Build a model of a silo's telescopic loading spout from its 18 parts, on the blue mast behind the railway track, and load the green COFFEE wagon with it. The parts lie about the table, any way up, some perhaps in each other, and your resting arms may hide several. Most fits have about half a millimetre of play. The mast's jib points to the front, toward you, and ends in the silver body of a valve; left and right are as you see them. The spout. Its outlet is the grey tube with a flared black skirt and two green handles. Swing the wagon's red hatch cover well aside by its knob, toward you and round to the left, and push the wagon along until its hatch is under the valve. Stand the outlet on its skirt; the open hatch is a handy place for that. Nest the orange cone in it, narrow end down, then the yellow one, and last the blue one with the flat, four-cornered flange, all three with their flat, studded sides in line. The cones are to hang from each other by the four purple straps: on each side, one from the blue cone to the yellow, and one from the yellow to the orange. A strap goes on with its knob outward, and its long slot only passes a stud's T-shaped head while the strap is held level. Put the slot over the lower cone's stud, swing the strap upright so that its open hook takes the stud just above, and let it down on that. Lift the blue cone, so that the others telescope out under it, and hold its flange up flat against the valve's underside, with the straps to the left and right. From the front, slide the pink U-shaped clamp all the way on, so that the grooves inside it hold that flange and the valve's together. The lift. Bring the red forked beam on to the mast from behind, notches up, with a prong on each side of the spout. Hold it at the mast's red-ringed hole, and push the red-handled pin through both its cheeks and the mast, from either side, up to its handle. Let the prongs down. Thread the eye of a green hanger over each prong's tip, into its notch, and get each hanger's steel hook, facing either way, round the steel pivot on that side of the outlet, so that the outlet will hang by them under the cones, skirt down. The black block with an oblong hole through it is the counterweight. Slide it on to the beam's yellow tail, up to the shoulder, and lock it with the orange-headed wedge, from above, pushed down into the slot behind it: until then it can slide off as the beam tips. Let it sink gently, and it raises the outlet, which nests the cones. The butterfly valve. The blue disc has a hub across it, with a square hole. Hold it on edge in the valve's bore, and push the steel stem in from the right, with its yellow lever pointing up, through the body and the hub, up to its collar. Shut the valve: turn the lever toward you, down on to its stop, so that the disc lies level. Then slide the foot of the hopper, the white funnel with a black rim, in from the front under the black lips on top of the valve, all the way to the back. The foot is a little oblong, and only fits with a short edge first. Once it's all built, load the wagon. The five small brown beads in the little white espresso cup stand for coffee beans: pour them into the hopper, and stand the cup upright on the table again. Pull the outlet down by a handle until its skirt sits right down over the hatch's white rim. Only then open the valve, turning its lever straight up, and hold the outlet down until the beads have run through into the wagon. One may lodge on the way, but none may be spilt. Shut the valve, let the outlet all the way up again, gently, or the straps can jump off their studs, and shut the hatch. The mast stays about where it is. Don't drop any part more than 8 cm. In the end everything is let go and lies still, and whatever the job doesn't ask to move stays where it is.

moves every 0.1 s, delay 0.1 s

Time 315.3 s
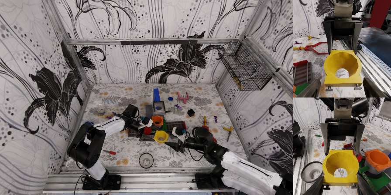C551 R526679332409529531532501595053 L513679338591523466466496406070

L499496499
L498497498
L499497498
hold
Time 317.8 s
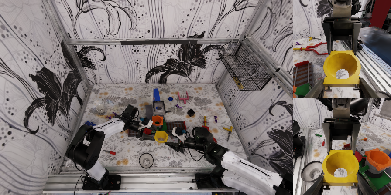C551 R526679332410530530532501595053 L513679337592522467466499406054

hold
hold
hold
hold
hold
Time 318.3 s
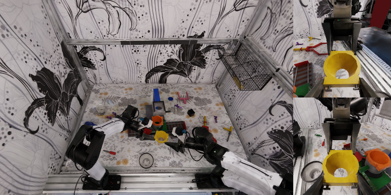C551 R526679332410530530532501595053 L513679337592522467466499406054

hold
hold
hold
hold
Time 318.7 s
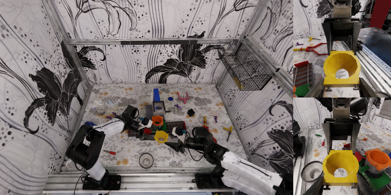C551 R526679332410530530532501595053 L513679337592521467466499406054

hold
hold
R500499500501499501514
R500499500501499501514
R500499500501499500513
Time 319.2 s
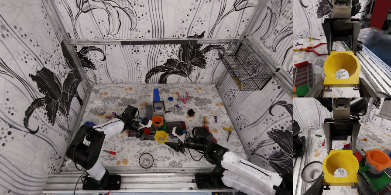C551 R525678332409528530532501595059 L513679337592521467466498406054

R501505499
R502508499497500497500
R502509499497501497500
R509506497497501498500
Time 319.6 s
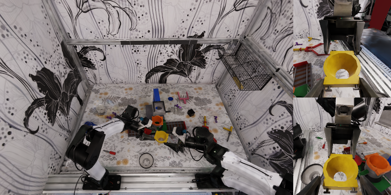C551 R525677332408526530531499595066 L513679337592521466466497406054

R516503495497501498500
R515501495
R514504493498499498500
R512508492496499497500
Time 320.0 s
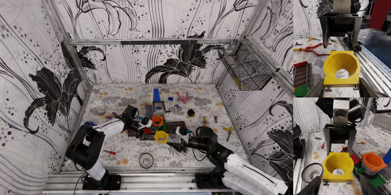C551 R528675331409525532532498595066 L512679337592521466466497406054

R514508493496499497500
R512505492497499498500
R510506493497499497500
R509507493497499497500
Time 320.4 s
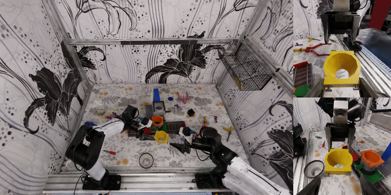C551 R532674330409526532532499595066 L512679337592521466466498406054

R509506494497499498500
R509503495497499498500
R506503495498499499500
R503503496
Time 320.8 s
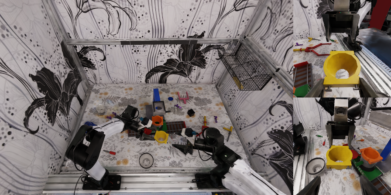C551 R535674329409527532533499595066 L512679337592521466466498406054

R501504497
R501505498
R501504499
R501504499
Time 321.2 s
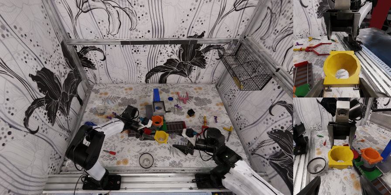C551 R535674328409527531532499595066 L512679337592521467466498406054

R501504499
R500503499
R500502500
hold
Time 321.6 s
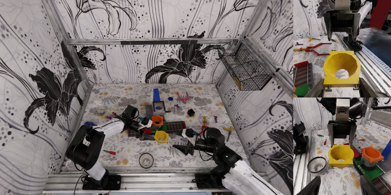C551 R535675328409528530532500595066 L513679337592521467466498406054

hold
L500497515501496501490
L499495530501492501490
L499492542501489501490
L499490553502486501490
L499493554501485502490
L499496550500486502490
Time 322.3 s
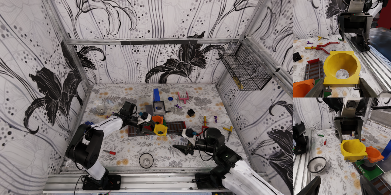C551 R535675328409528530532500595066 L512676347595523477476500403054

L499498540500489502490
L499501536500490502490
L498504532500491501490
L498507530500492501490
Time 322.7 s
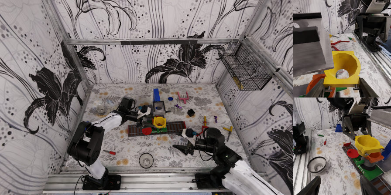C551 R535675328409528530532500595066 L511675357596524487486500401054

L498507528500493501490
L498505525500494501490
L499503523501494500490
L499502521501494500490
